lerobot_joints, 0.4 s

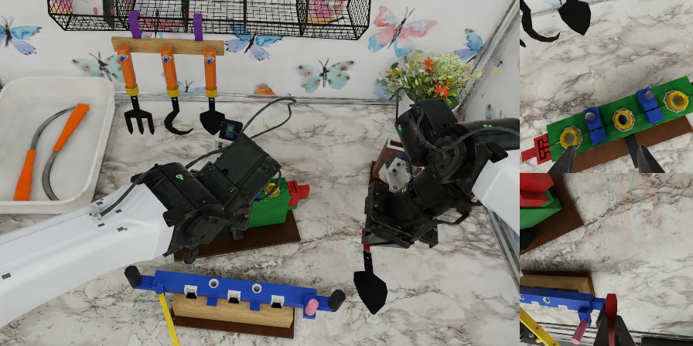R joints 10 89 78 -74 -14 25, 274 -214 166, 6 27 -96, -24 -93 -28, 8. L joints -49 105 85 -38 -29 -29, 356 16 163, 67 -3 -74, -17 -98 -11, 53. Camera 1 -4 698, 59 -7 -80, -3 -100 6
{"right_j1.pos": 10.0, "right_j2.pos": 89.2, "right_j3.pos": 78.4, "right_j4.pos": -74.1, "right_j5.pos": -14.2, "right_j6.pos": 24.8, "right_grip.pos": 9, "left_j1.pos": -49.5, "left_j2.pos": 104.9, "left_j3.pos": 84.9, "left_j4.pos": -38.1, "left_j5.pos": -28.7, "left_j6.pos": -29.0, "left_grip.pos": 55}

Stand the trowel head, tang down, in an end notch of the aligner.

{"right_j1.pos": 12.1, "right_j2.pos": 94.2, "right_j3.pos": 88.6, "right_j4.pos": -84.2, "right_j5.pos": -28.4, "right_j6.pos": 33.7, "right_grip.pos": 0, "left_j1.pos": -48.7, "left_j2.pos": 93.4, "left_j3.pos": 75.4, "left_j4.pos": -24.2, "left_j5.pos": -22.8, "left_j6.pos": -12.1, "left_grip.pos": 56}
